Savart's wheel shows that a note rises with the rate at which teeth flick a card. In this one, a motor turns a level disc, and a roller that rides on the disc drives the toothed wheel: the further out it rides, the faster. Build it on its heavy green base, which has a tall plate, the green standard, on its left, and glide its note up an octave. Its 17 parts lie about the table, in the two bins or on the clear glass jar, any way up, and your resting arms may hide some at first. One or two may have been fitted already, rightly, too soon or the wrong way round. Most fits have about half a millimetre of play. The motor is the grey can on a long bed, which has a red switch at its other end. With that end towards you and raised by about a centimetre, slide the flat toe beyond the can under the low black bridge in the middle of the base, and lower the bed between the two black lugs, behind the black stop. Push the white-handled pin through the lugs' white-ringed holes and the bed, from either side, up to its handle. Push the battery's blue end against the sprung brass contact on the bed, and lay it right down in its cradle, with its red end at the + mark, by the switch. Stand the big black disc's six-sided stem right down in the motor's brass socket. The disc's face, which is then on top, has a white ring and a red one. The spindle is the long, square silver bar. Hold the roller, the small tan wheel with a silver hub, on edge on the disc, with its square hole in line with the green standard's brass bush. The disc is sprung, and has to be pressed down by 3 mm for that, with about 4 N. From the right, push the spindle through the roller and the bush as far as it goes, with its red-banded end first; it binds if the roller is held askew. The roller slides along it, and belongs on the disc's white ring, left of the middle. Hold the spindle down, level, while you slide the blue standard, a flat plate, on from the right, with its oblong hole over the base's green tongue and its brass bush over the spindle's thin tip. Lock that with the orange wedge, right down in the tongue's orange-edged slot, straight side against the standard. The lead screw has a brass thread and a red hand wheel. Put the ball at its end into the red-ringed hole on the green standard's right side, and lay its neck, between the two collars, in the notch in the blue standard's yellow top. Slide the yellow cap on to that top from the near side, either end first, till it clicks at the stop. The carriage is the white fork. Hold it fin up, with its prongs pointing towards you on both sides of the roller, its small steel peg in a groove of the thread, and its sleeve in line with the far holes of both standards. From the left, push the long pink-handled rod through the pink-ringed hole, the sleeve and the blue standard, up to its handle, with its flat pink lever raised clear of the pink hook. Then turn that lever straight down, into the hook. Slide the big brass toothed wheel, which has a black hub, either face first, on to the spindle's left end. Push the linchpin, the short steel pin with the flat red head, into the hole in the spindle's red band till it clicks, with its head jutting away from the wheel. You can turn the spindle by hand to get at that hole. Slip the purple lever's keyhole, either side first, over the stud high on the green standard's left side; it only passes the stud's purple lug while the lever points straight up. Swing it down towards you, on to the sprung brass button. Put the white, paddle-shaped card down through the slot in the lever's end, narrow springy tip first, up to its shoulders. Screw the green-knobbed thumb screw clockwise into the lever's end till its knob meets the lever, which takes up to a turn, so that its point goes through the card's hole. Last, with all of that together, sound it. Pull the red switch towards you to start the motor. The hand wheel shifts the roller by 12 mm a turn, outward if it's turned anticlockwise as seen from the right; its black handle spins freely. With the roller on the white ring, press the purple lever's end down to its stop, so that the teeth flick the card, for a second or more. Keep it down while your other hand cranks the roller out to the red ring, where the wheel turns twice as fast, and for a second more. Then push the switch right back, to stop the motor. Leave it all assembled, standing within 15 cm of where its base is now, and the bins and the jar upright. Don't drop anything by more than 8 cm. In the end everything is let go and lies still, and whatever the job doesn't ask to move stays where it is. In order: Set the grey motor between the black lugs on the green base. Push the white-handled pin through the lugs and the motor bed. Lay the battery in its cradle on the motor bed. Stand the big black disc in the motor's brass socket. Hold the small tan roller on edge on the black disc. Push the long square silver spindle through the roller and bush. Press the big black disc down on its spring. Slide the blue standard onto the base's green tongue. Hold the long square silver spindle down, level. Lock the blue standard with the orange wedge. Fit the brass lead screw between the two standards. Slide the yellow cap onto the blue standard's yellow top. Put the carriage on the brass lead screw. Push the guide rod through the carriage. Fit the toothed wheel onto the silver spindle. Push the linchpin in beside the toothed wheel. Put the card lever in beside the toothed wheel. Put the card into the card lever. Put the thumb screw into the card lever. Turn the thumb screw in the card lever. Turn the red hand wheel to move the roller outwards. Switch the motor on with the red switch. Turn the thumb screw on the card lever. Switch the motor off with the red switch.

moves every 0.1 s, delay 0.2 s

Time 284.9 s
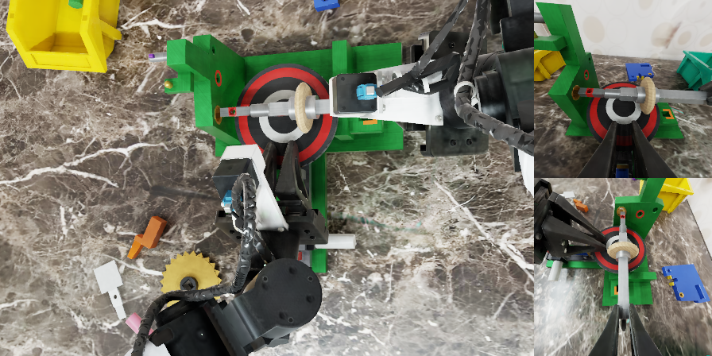C571 R480646277429568514504484599014 L450656271500537593600496502020

R500498501 L496515496494502505500
L495515496494502505500
R500498501 L495515496494502505500
L496515496494502505500
L496515496494502505500
L496515496494502505500
L496515496494502505500
R498499501 L496515496494502505500
R496499501 L496515496494502505500
R494499501 L496515496494502505500
R493499501 L496515496494502505500
R494499501 L495515496494502505500
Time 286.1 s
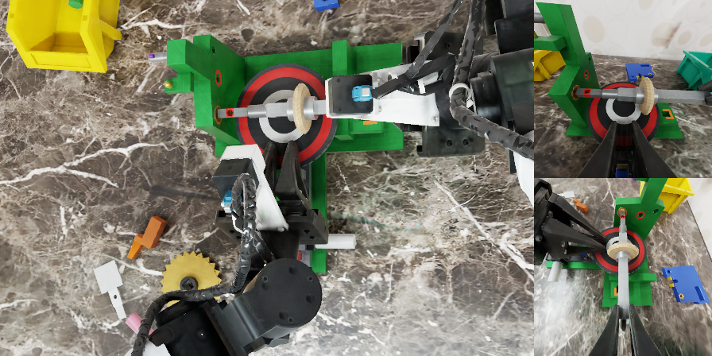C571 R480645277429569514504483599014 L450656271500537593600496502020

R494499501 L495515496494502505500
R494499501 L496515496494502505500
R494499501 L496515496494502505500
R494499501 L496515496494502505500
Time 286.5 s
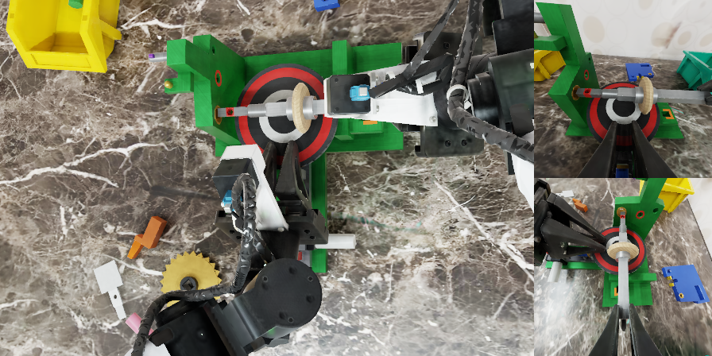C571 R480645277429569515505484599014 L450656271500537593600496502020

R495499501 L496515496494502505500
R495499501 L496515496494502505500
R495499501 L496515496494502505500
R495499501 L496515496494502505500
R495499501 L495515496494502505500
R495500501 L495515496494502505500
R495499501 L496515496494502505500
R495499501 L496515496494502505500
R495499501 L496515496494502505500
R495499501 L496515496494502505500
R495499501 L496515496494502505500
R495499501 L496515496494502505500
R495499501 L496515496494502505500
R495499501 L496515496494502505500
R498499501 L496515496494502505500
R501499501 L496515496494502505500
R504499500 L496515496494502505500
R506499500 L496515496494502505500
R507499500 L496515496494502505500
R507499499501498501490 L495515496494502505500
R507499499 L495515496494502505500
R507499499 L496515496494502505500
R507499499 L496515496494502505500
R507499499 L496515496494502505500
R507499499 L496515496494502505500
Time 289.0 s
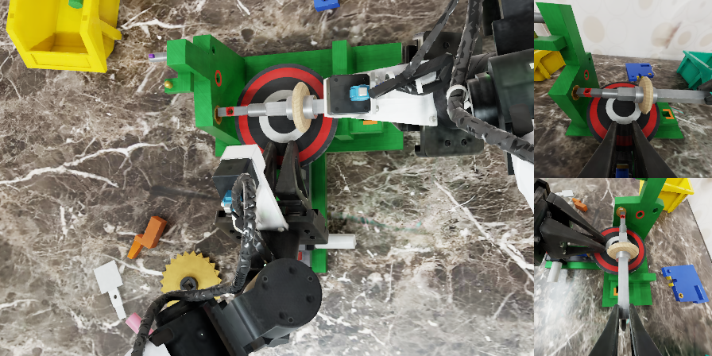C571 R480645277429569515504482598014 L450656271500537593600496502020

R505499498 L496515496494502505500
R504499498 L496515496494502505500
R504500499 L496515496494502505500
R503500500 L496515496494502505500
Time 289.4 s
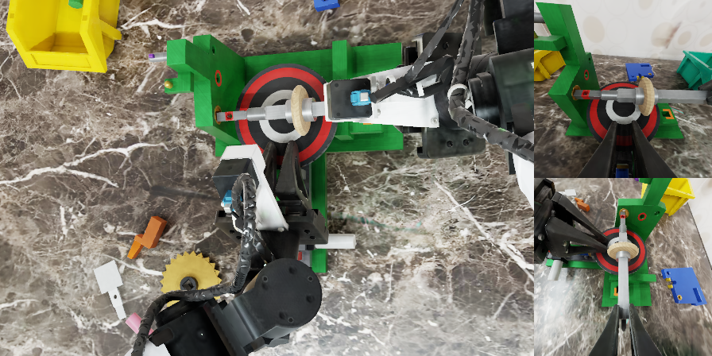C571 R480645276429569514502481598014 L450656271500537593600496502020

R502501500 L495515496494502505500
L496515496494502505500
R501502500 L496515496494502505500
R501502500 L496515496494502505500
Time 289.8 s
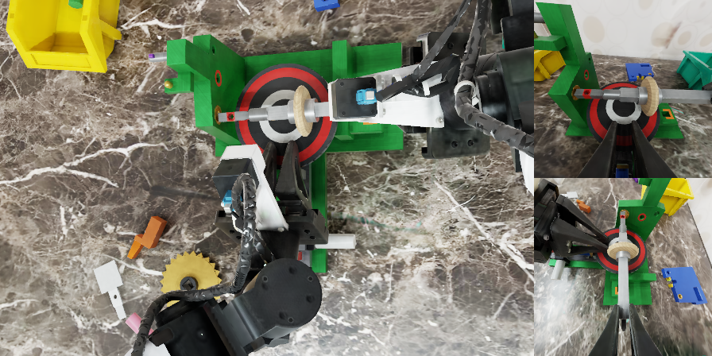C571 R480644276428568514502482598014 L450656271500537593600496502020

R500502500 L496515496494502505500
L495515496494502505500
L495515496494502505500
L496515496494502505500
L496515496494502505500
L496515496494502505500
L496515496494502505500
L495515496494502505500
L496515496494502505500
L496515496494502505500
L496515496494502505500
R499502500 L496515496494502505500
R497502499499501500490 L496515496494502505500
R497502499 L496515496494502505500
R498502498 L495515496494502505500
R500503498 L495515496494502505500
R500503497 L496515496494502505500
R500503497 L496515496494502505500
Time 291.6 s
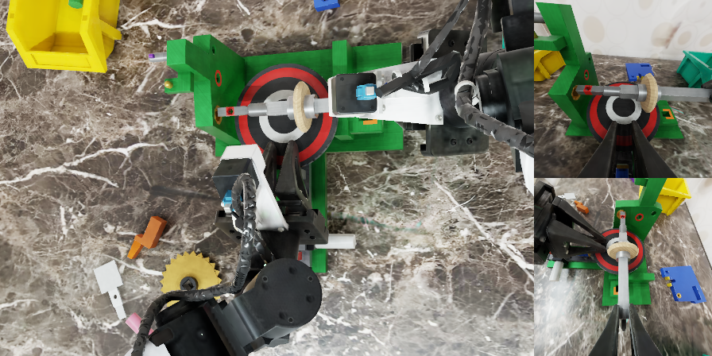C571 R480644277428568515504483598014 L450656271500537593600496502020

R500502497 L496515496494502505500
R500501498 L496515496494502505500
L496515496494502505500
L495515496494502505500
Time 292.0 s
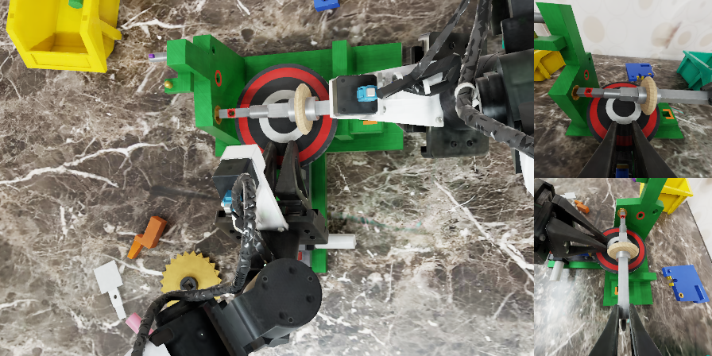C571 R480645276428568514504483599014 L450656271500537593600496502020

L495515496494502505500
L496515496494502505500
L496515496494502505500
L496515496494502505500
L496515496494502505500
L496515496494502505500
L495515496494502505500
L495515496494502505500
L496515496494502505500
R499499500 L496515496494502505500
R498499500 L496515496494502505500
R497499500 L495515496494502505500
R496499500 L496515496494502505500
R497499500 L496515496494502505500
R497499500 L496515496494502505500
R498499500 L496515496494502505500
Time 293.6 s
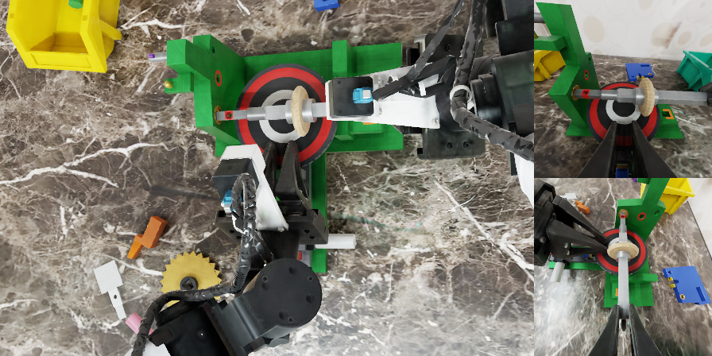C571 R479645276428568514504484599014 L450656271500537593600496502020

R498498500 L495515496494502505500
L496515496494502505500
L496515496494502505500
L496515496494502505500
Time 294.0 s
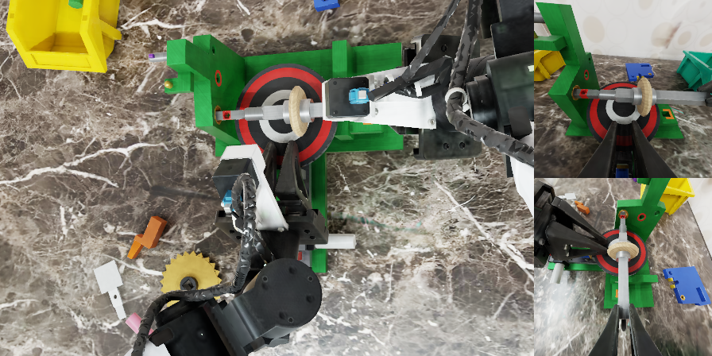C571 R479645276428568514504484599014 L450656271500537593600496502020

L495515496494502505500
L496515496494502505500
L496515496494502505500
L496515496494502505500
L496515496494502505500
L495515496494502505500
L496515496494502505500
L496515496494502505500
L496515496494502505500
L496515496494502505500
L495515496494502505500
L496515496494502505500
L496515496494502505500
R498500500 L496515496494502505500
R496500500 L496515496494502505500
R494500500 L495515496494502505500
R493500500 L495515496494502505500
R493500500 L496515496494502505500
R493500500 L496515496494502505500
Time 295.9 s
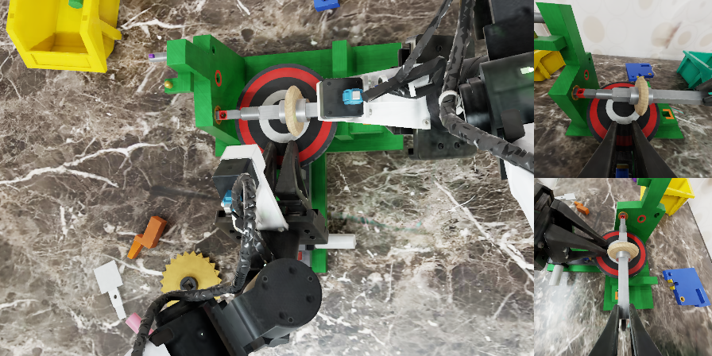C571 R478645276429569514504483599014 L450656271500537593600496502020

R493501501 L495515496494502505500
R493501501 L496515496494502505500
R493501501 L496515496494502505500
R493501501 L496515496494502505500
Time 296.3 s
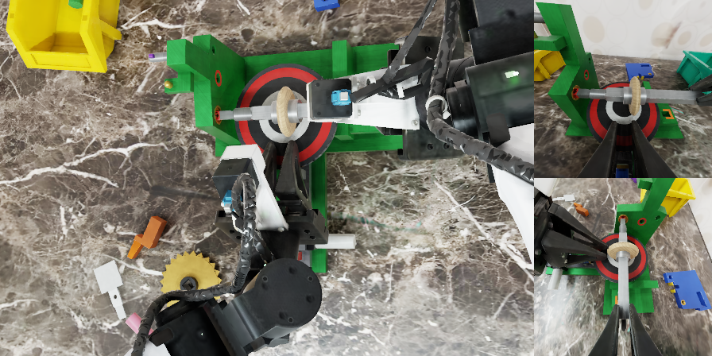C571 R475645276429569514504483598014 L450656271500537593600496502020

R495501501 L496515496494502505500
R497501501 L496515496494502505500
R498501501 L496515496494502505500
R499501501 L496515496494502505500
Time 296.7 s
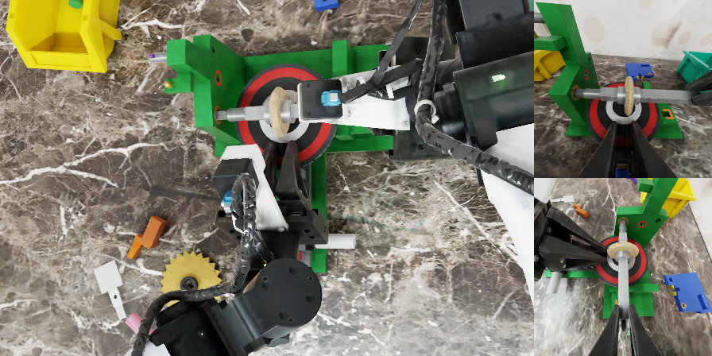C571 R474645276429569515504483598014 L450656271500537593600496502020

R499501501 L496515496494502505500
L496515496494502505500
L496515496494502505500
L496515496494502505500
L496515496494502505500
L496515496494502505500
L496515496494502505500
L496515496494502505500
L496515496494502505500
R497501501500499501490 L496515496494502505500
R494501501 L495515496494502505500
R491501501 L496515496494502505500
R489502501 L496515496494502505500
R488502501 L496515496494502505500
R487502502 L496515496494502505500
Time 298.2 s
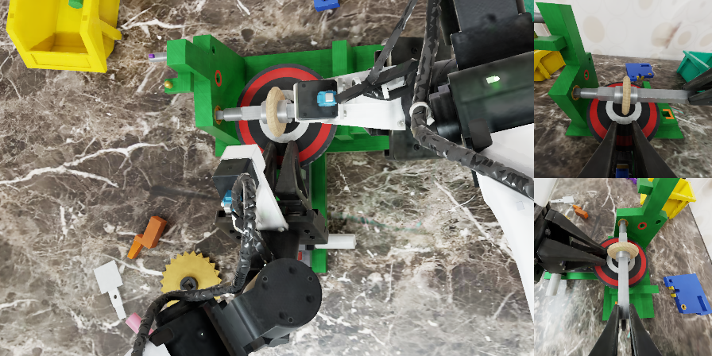C571 R473645276429569515504483598014 L450656271500537593600496502020

R487502502 L496515496494502505500
R487502502 L495515496494502505500
R486501502 L495515496494502505500
R486501501 L496515496494502505500
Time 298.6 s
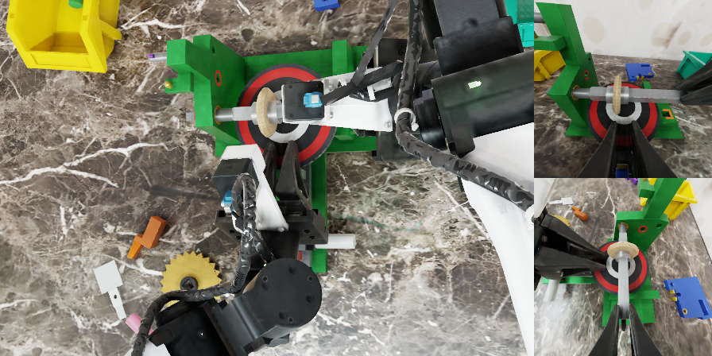C571 R470645276429569515504483598014 L450656271500537593600496502020

R486501501 L496515496494502505500
R487501501 L496515496494502505500
R489501502 L496515496494502505500
R492501502 L496515496494502505500
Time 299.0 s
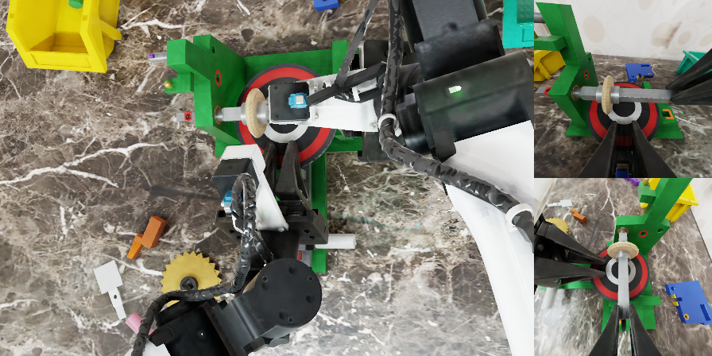C571 R467645276429569515504483598014 L450656271500537593600496502020

R494501502 L495515496494502505500
R495501502 L496515496494502505500
R495502502 L496515496494502505500
R496501501 L496515496494502505500
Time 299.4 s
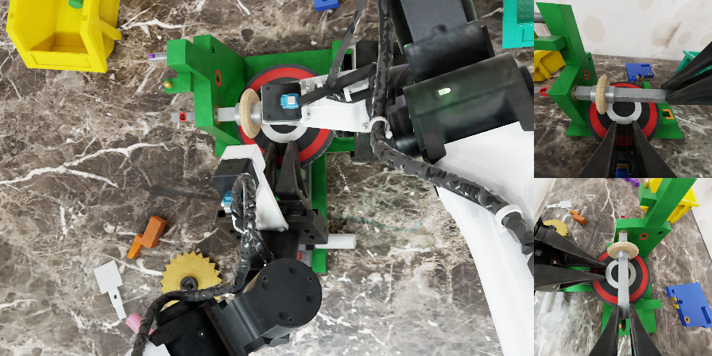C571 R466645276429569515504483598014 L450656271500537593600496502020

R496501501 L496515496494502505500
R497501501 L496515496494502505500
R497501501 L496515496494502505500
R497501501 L496515496494502505500
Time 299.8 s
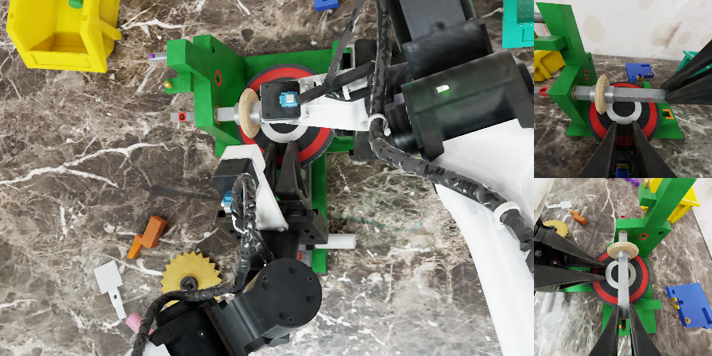C571 R466645276429569514504484599014 L450656271500537593600496502020

R497501501 L495515496494502505500
R497501501 L495515496494502505500
R497500501 L496515496494502505500
R497500501 L496515496494502505500
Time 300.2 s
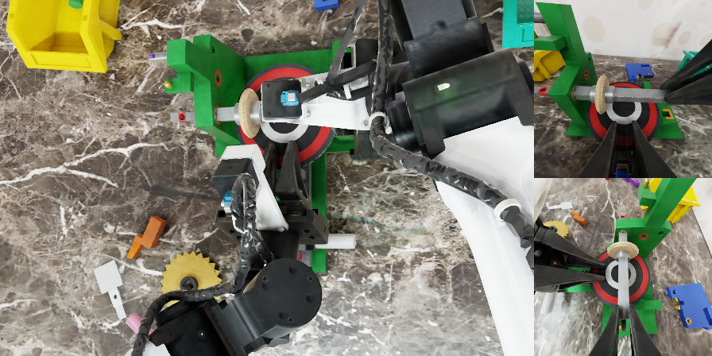C571 R466645276429569514504484599014 L450656271500537593600496502020

R497500501 L496515496494502505500
R497500501 L495515496494502505500
R497500501 L496515496494502505500
R497500501 L496515496494502505500
R497500501 L496515496494502505500
R497500501 L496515496494502505500
R497500501 L496515496494502505500
R497500501 L495505496494502506500
R497500501 L494495497494502506500
R497500501 L494488491494502506500
R497500501 L494482485495501505500
R497500501 L495477478497500504500
R497500501 L497473474
R497500501 L499473480
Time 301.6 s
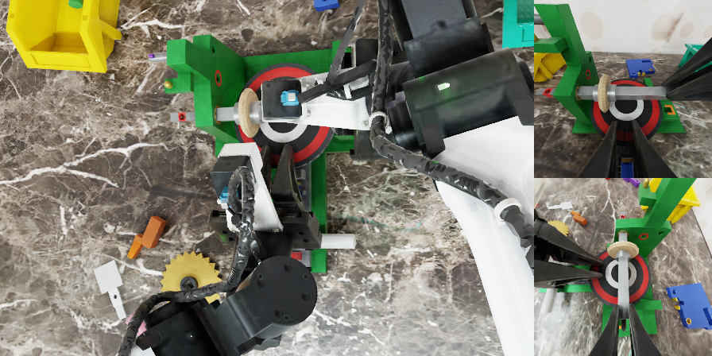C571 R466645276429569514504484599014 L448655269499543590600501500020

R497500501 L500473488503498499500
R497500501 L499472498506497496500
R497500501 L501469502507497494500
R497500501 L503467504508497493500
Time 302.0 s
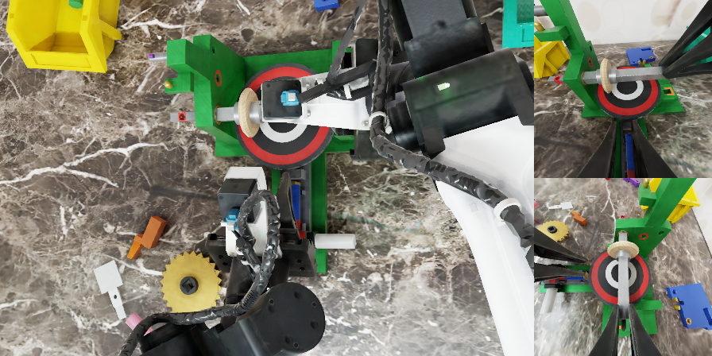C571 R466645276429569514504484599014 L447657262499549587600508497020

R497500501 L504465504509497493500
R497500501 L503467504508497493500
R497500501 L502474505507497495500
R497500501 L503484504505498496500
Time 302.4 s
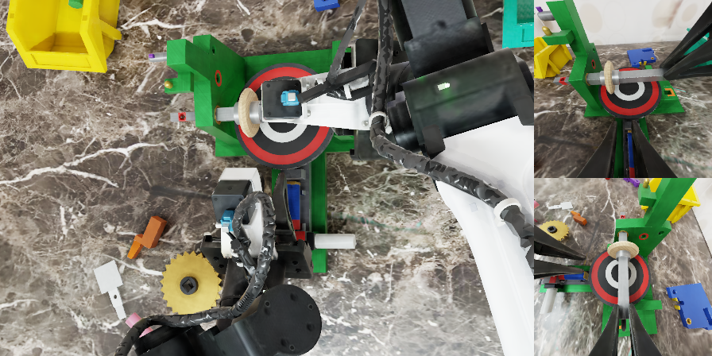C571 R466645276429569514504484599014 L447653263499546589600505499020

R497500501 L504492503503499498500
R497500501 L503497501
R497500501 L503499500
R497500501 L502501500
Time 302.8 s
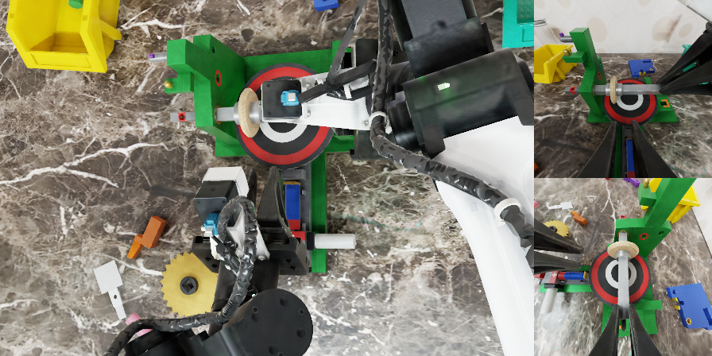C571 R466645276429569514504484599014 L447648264498542591600502501020

R497500501 L502501500
R497500501
R497500501 L501502500
R497500501 L500503500
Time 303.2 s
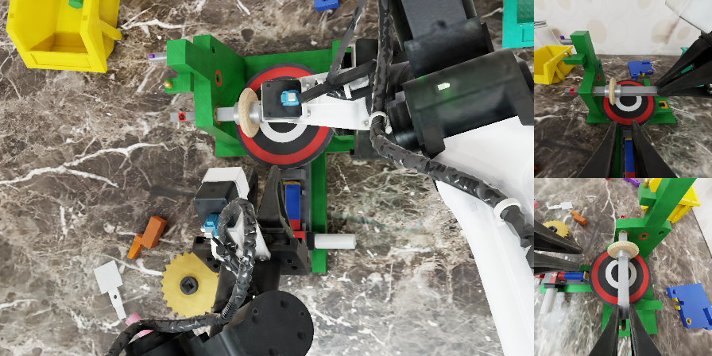C571 R466645276429569514504484599014 L448648264499542591600501501020

R497500501 L500503499
R497500501 L500503499
R497500501 L500503499
R497500501 L500503500
R498500501 L500503500
R500500500500500500490 L500503500
R500499500500500500514 L500503500
R500500500500500500507 L500503500
R500500500500500500505 L500503500
R506505499498502497500 L500503500
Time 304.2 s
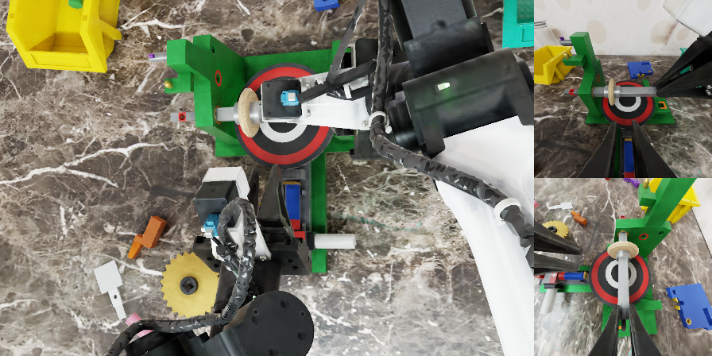C571 R464644277427566514503482598023 L448648264499542591600501501020

R511509499497503495500 L500503500
R512510499497504494500 L500502500
R512510499497504494500
R511510499497503494500
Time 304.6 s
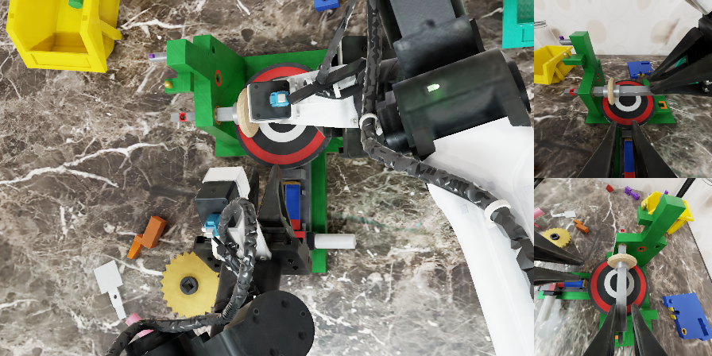C571 R462643277425565514502481598020 L448648264499542591600502501020

R509509498497503495500
R507507498498502497500
R505504499
R503503499
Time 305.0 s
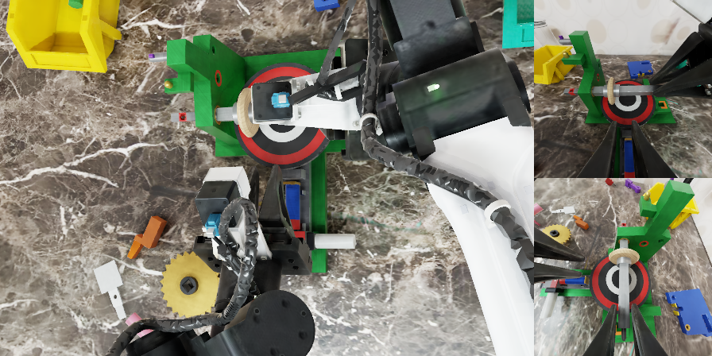C571 R464644276427568513502483599020 L448648264499542591600502501020

R502502499
hold
hold
R500498501
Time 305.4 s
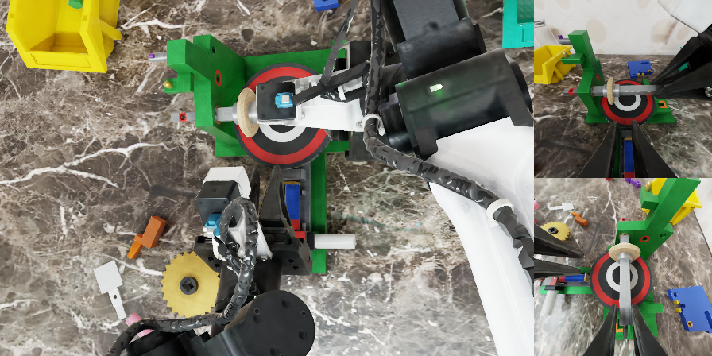C571 R465645276429569513503485599020 L448648264499542591600502501020

R500497501
R500498501
R499498500
R499498500
R499498500
R499498500
R499498500
R499498500
R499498500
R499498500
R499498500
R508491499 L492489504498500500480
R517484499 L484478509495500500480
R524481503 L485466515495502499494
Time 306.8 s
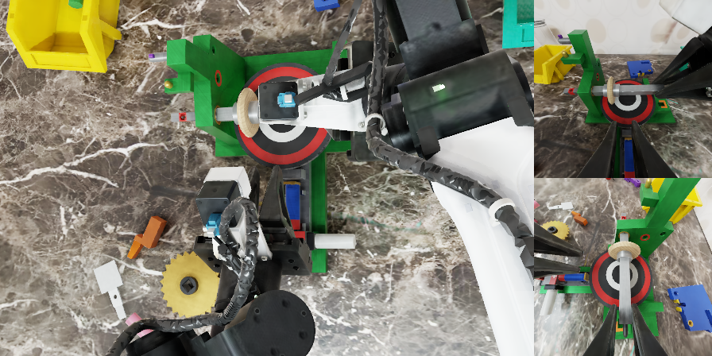C571 R465645276429569513504484599020 L448649264499543590600502500007

R526477508 L487454521497502498500
R524477515503499501500 L496455520499502497500
R522483518502498501500 L501465517498501499500
R514495514496502497500 L506485514
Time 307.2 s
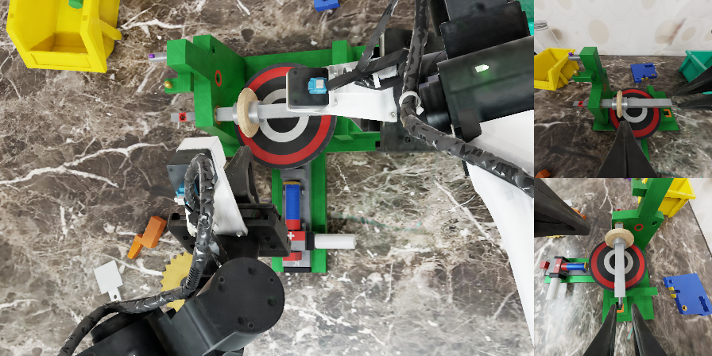C571 R473643278429569515506485599020 L444641269499547588600501501000

R507505509490507493500 L508500513
R500512506486511490500 L510515514498501503500
R499513508485515488500 L511522514498501503500
R496514512485518487519 L512517516
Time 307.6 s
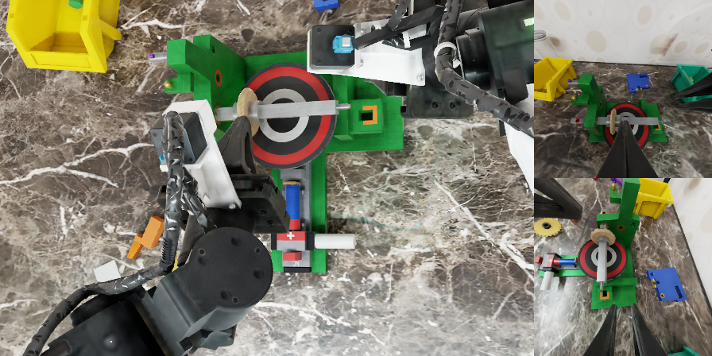C571 R478638284431570518510484598020 L448634274500547588600499501000

R496516513485520487519 L515509519
R497518515486522488511 L512500515503500497500
R498518516487523489500 L507495511503500497500
R498518517488524490500 L502493506502500498500
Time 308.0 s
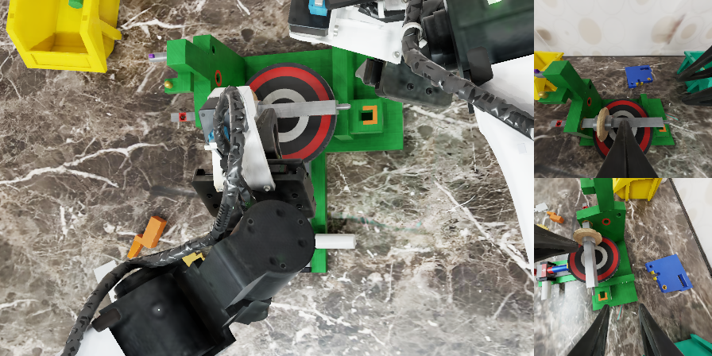C571 R476639289441578520526495596039 L452643278499550587600503500000

R497517518489525491500 L501492505502500498500
R496516518490525492500 L501493505502500498500
R495516517491525492500 L500495504
R495515517492526493500 L500495504
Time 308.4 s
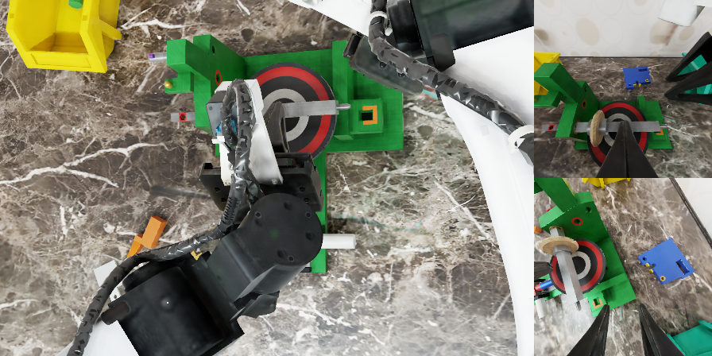C571 R475641294450583523544502590039 L452643279499550587600502500000

R496515517492526494500 L500495503
R496514517493527495500 L501496501
R497513517494527495500 L501497501
R497512516495527496500 L501498500
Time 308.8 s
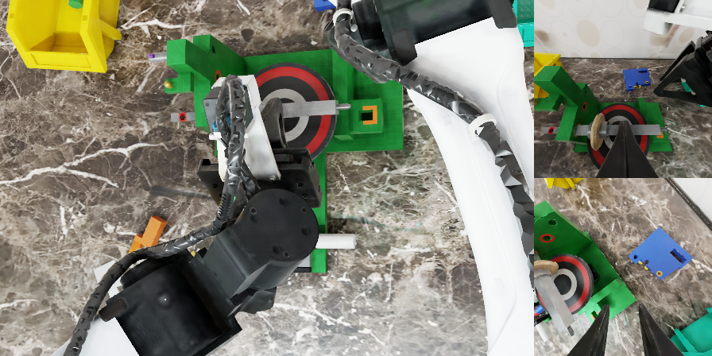C571 R473644299459587527563506577039 L452642280499549587600502500000

R497511516496526496500
R497511515497527496500
R497510516497527496500
R498509514498527496500
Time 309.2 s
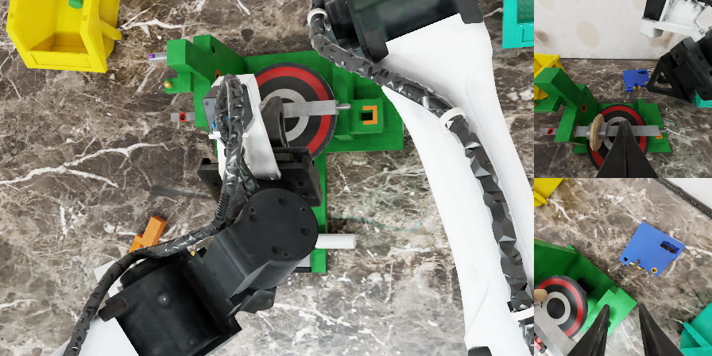C571 R471646303469590531582509557039 L453642280500548587600501500000

R498508514499527496500
R501508511499527495500
R501507511501527494500
R501505509503526491500
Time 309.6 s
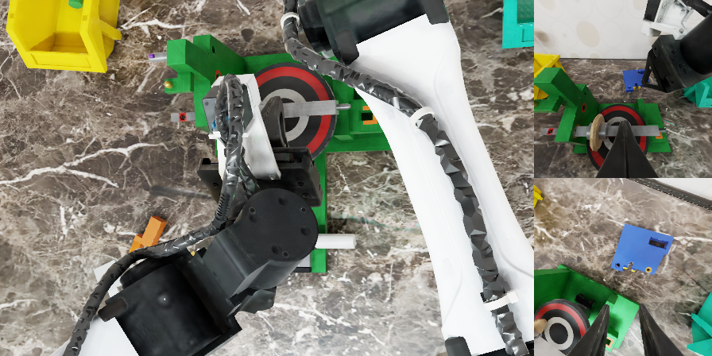C571 R470647306478591536593509535039 L453642280500548587600501500000

R501503507504525488500
R495509506503519489500
R491517504502513491500
R489526501501508493500
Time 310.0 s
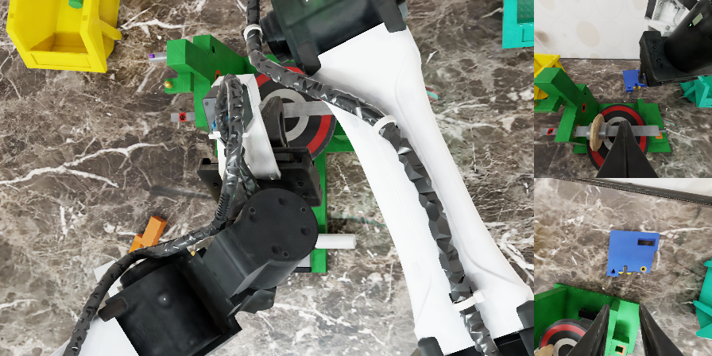C571 R468646308489591540598504518039 L453642280500548587600501500000

R489530501500505494500
R492522503501504495500
R491522506502503496500
R491520507503503496500
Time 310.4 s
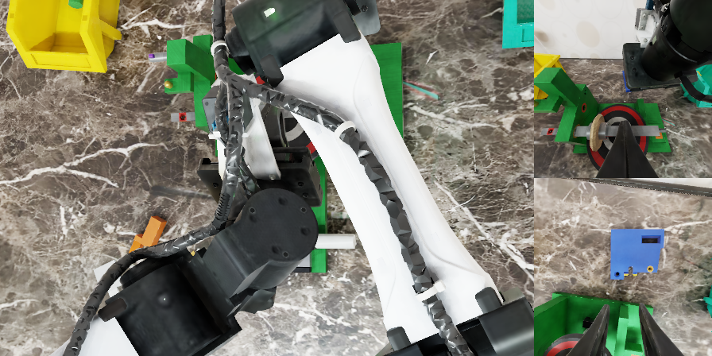C571 R463652307495592540599500511039 L453642280500548587600501500000

R489516508504502497500
R491511508504502497500
R494510509504502497500
R497509511504502497500
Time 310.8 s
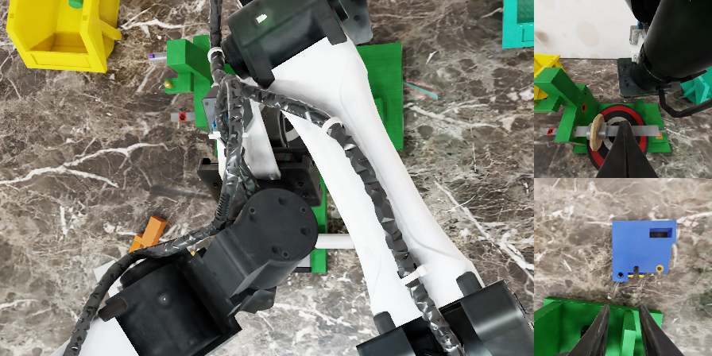C571 R461657307496592539599500510039 L453642280500548587600501500000

R499511511504502496500
R499513511504501496500
R500514510503502496500
R500513510503501497500
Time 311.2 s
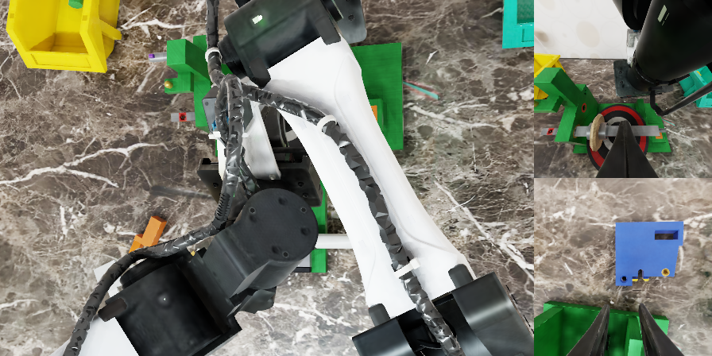C571 R460658309496592539599500510039 L453642280500548587600501500000

R500510510503501497500
R501508508503501497500
R500505507503501497500
R501505506503501497500
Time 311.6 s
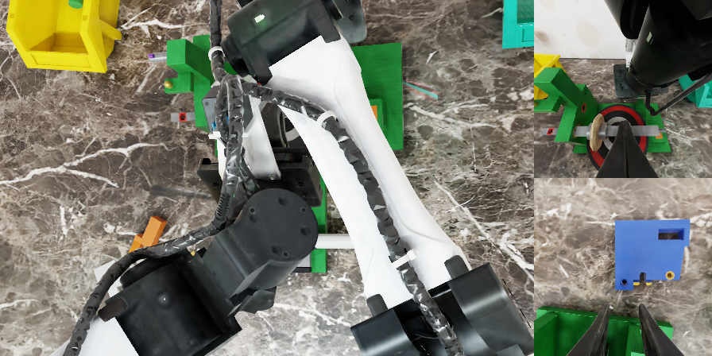C571 R460660310496592539599500510039 L453642280500548587600501500000

R501505506503501497500
R501505506503501496500
R502505506503501497500
R501505504502501497500
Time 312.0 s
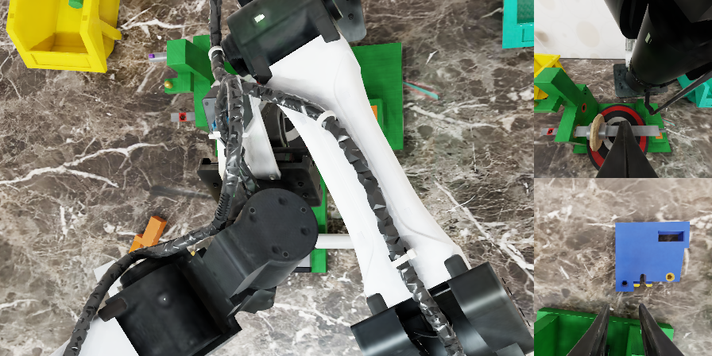C571 R460660310496592540600500510039 L453642280500548587600501500000

R500502501
hold
R498501499
R498499499
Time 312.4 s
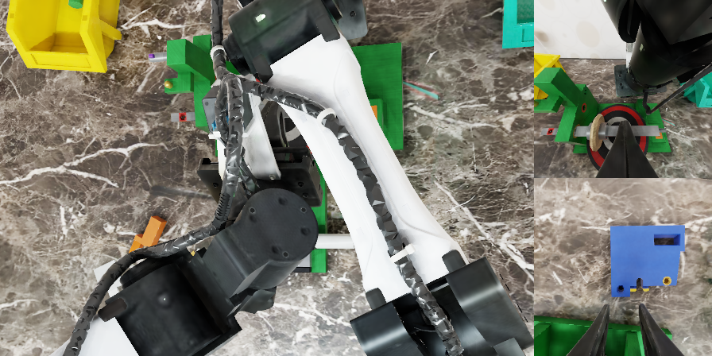C571 R461662311500591542600496508039 L453642280500548587600501500000

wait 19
R499502500
R499505501499500501500
R499507502
R500510503
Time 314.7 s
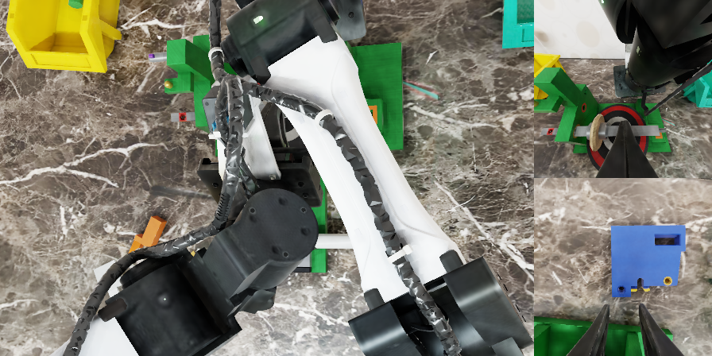C571 R460662311500591542600496509039 L453642280500548587600501500000

R501513503
R502513504
R502510503
R503507502
